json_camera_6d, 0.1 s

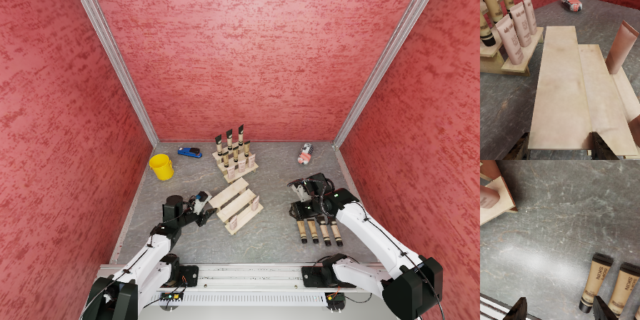R 236 214 796, -27 40 88, 94 -11 34, 56. L -123 198 836, 68 -19 71, 65 59 -47, 51. Camera 894, 1 -63 -78
{"right": {"position": [0.236, 0.214, 0.796], "rotation": [-0.230, -0.911, 0.342, 0.935, -0.110, 0.337], "gripper": 0.056}, "left": {"position": [-0.123, 0.198, 0.836], "rotation": [0.330, -0.784, -0.526, 0.655, 0.591, -0.471], "gripper": 0.051}}

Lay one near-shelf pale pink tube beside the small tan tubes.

{"right": {"position": [0.196, 0.182, 0.789], "rotation": [-0.269, -0.961, 0.071, 0.873, -0.212, 0.440], "gripper": 0.058}, "left": {"position": [-0.123, 0.198, 0.836], "rotation": [0.330, -0.785, -0.524, 0.656, 0.590, -0.470], "gripper": 0.044}}
